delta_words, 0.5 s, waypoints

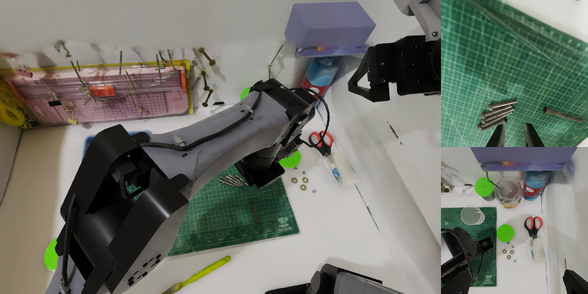R 262 248 276, -9 84 54, 99 0 16, 92. L 97 506 228, 0 100 1, 54 1 -84, 21. Camera 558, 5 85 52, 100 -6 0

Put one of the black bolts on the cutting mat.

R right 0 tipaway 0 open 1 L left 8 up 6 away 10 ccw 16 open 1
